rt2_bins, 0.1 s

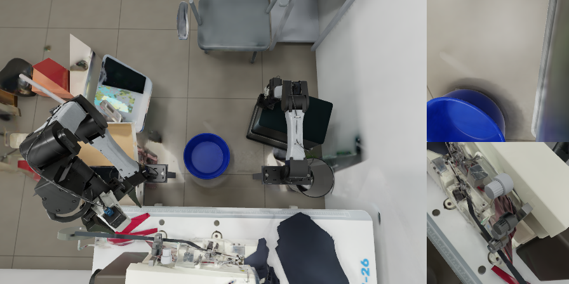R 118 -228 1116, 64 45 -62, 71 -65 27, 82. L -425 266 397, -6 -31 -95, 27 91 -31, 0. Camera 18 -6 1705, -16 0 -99, -2 100 0

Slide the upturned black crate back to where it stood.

0 128 128 128 128 128 128 25 129 132 129 130 127 128 255
